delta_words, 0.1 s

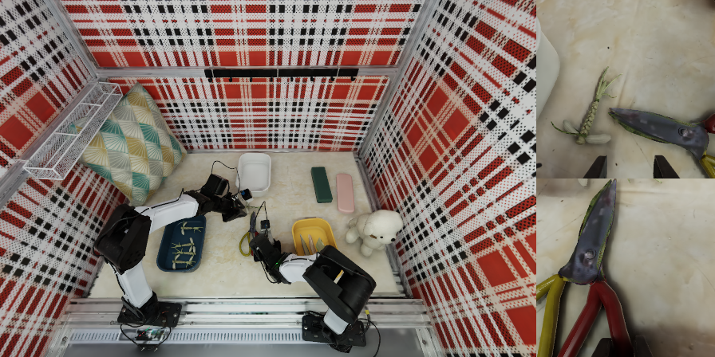R -25 878 351, -21 69 69, 98 10 20, 13. L -106 819 459, 62 75 21, 27 5 -96, 28. Camera 892, 0 79 61, 100 0 0

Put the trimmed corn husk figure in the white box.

R right 0 tipaway 0 close 13 L left 10 down 6 away 20 tipnear 1 cw 20 tipleft 3 close 1
